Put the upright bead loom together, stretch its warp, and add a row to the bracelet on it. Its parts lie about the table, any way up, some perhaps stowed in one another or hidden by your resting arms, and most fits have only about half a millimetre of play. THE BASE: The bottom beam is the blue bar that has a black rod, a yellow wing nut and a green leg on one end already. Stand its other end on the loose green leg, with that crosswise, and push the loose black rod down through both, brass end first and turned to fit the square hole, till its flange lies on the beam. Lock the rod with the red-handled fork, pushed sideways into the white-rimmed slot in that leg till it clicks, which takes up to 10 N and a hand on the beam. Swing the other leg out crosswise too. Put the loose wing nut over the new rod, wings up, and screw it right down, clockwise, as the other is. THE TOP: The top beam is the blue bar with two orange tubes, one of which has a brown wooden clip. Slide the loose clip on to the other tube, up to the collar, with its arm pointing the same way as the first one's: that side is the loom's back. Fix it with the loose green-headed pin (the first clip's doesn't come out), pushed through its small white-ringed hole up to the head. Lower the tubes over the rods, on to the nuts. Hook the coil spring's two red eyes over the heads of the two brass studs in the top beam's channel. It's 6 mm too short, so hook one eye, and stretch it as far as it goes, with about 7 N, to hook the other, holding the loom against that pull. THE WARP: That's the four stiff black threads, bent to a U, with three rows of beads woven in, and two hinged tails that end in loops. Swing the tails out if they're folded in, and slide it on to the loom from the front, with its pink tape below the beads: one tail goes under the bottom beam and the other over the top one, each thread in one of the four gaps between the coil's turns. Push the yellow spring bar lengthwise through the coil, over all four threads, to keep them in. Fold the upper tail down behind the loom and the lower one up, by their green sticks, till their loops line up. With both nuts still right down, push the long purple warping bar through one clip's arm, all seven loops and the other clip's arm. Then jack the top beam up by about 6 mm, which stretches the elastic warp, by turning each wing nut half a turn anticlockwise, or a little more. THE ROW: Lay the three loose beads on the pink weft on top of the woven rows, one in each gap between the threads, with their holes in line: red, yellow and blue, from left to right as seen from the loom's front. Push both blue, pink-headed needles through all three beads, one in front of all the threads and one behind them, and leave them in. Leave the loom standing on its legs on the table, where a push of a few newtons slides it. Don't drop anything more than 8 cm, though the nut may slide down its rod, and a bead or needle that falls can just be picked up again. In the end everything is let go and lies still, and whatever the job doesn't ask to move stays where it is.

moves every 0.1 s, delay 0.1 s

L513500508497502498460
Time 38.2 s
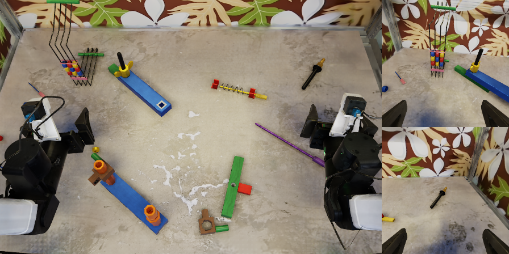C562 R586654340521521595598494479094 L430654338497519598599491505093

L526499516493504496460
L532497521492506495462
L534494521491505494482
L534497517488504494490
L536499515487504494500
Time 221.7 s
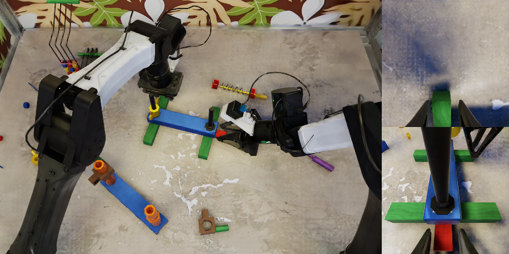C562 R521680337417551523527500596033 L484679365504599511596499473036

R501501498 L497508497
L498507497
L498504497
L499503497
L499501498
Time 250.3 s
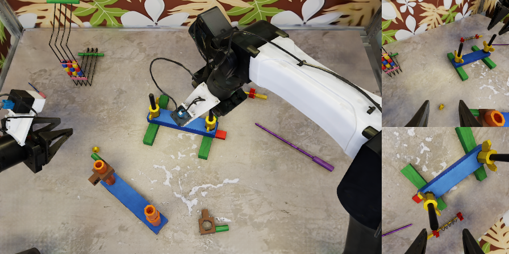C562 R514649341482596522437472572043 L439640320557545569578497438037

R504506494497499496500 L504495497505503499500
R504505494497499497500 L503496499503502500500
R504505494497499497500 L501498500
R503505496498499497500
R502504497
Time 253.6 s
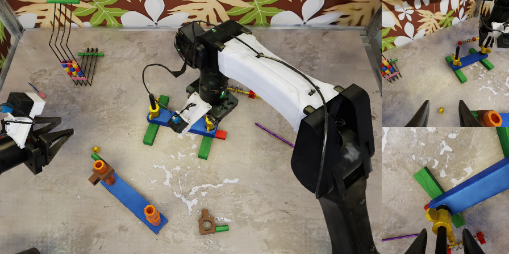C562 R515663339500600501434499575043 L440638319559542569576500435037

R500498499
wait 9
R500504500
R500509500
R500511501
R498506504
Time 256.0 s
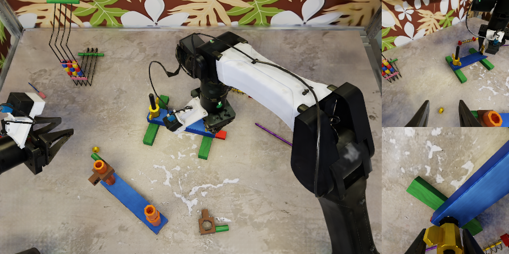C562 R516670337501600498466502594043 L440638319559542569576500435037

R498500506502581501500
R498500507502582501500
R498500507502583501500
R498500507502583501500
R498499507502583501500
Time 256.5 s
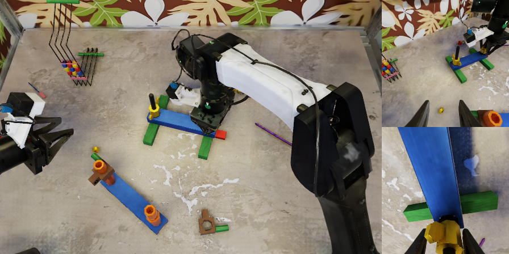C562 R515670337501600498555501583043 L440638319559542569576500435037

R498499507502583501500
R498500507502583501500
R498500507502583501500
R498499507502583501500
R498500506502584501500
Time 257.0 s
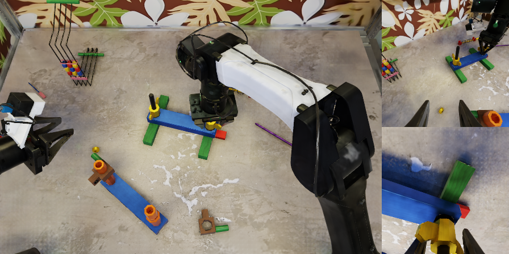C562 R515670337501600498600499502043 L440638319559542569576500435037

R497500506502584501500
R498499506502584501500
R498500507502583501500
R498499507502572501500
R498499507502561501500
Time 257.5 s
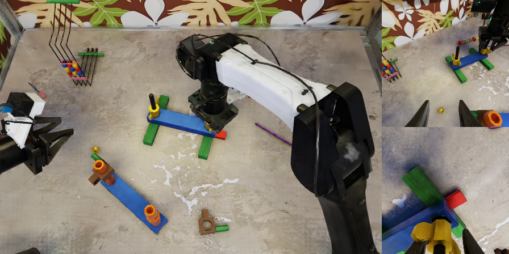C562 R515670337500600498559498419043 L440638319559542569576500435037

R498500507502541501531
R498499507502525501531
R498500507502514501517
R498499507502508501500
R498499507502505501500
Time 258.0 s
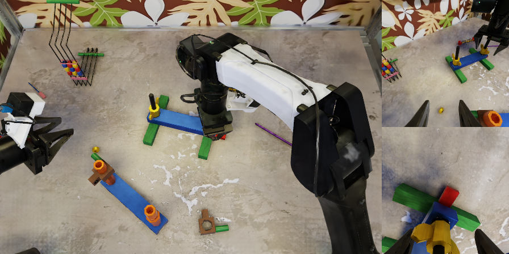C562 R515670337500600498522498403074 L440638319559542569576500435037

R498500507502504501500
R498500507502480501500
R498500506502457501500
R499501505502437501500
R500502504501426500500
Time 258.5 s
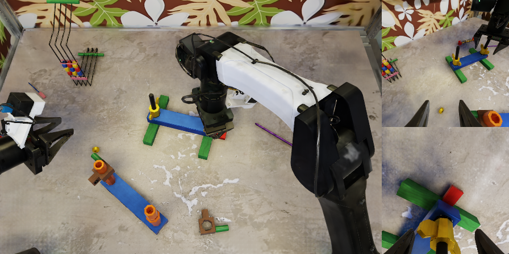C562 R514669338499600499539499408074 L440638319559542569576500435037

R500502504501420500500
R501502503501418500500
R501502503501417500500
R501502503501416500500
R501502503501416500500
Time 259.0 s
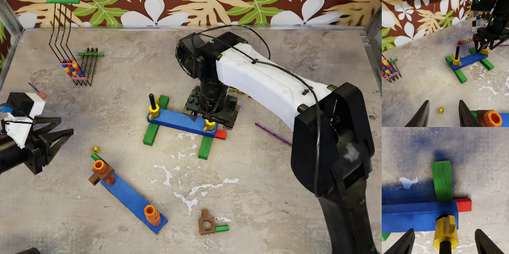C562 R514669338499600499597500474074 L440638319559542569576500435037

R501502503501415500500
R501502503501415500500
R501502503501415500500
R501502503501415500500
R501502503501416500500
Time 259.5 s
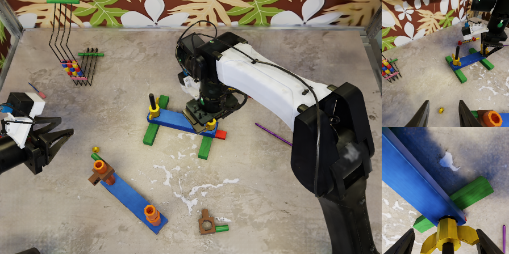C562 R514669337500600499575501566074 L440638319559542569576500435037

R501502503501416500500
R501502503501416500500
R501502503501427500500
R501502503501438500500
R501502503501458500470
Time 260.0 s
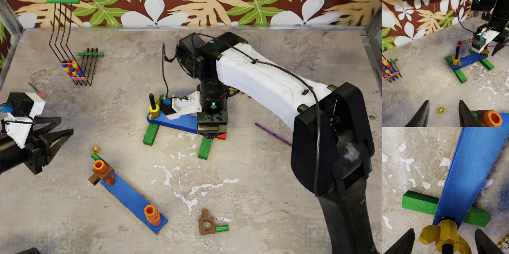C562 R515669338500600499491501600074 L440638319559542569576500435037

R501502503501474500470
R501502503501485500483
R501502503501491500500
R501502503501495500500
R501502502500496500500
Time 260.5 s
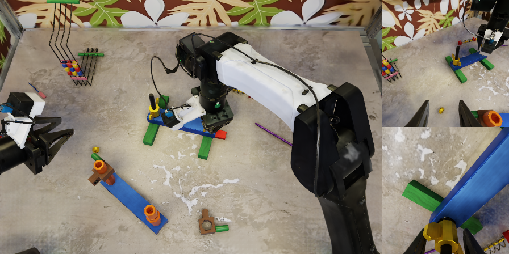C562 R515669338500600500465500594045 L440638319559542569576500435037

R501502501
R501502501
hold
hold
hold
